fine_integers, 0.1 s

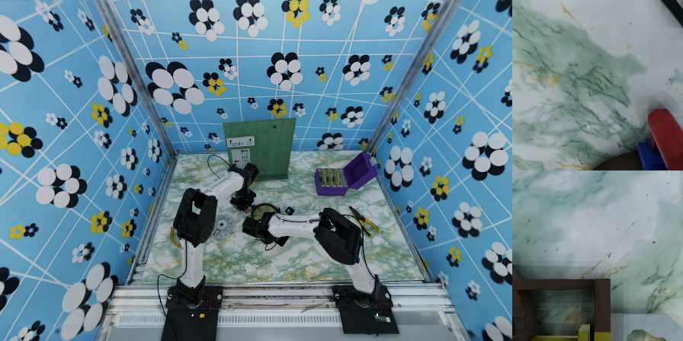R 249 -34 25, 46 -38 -80, -65 -76 -1, 15. L 345 131 56, 2 -1 -100, 74 -68 2, 19. Camera -129 66 893, 64 1 -77, 0 -100 -2
24880,-3432,2507,26221,-9717,8745,1524,34471,13089,5588,28584,12573,259,1878

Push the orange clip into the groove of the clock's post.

24581,-3517,2416,26201,-9887,8481,0,34486,10132,6407,28455,12961,118,0
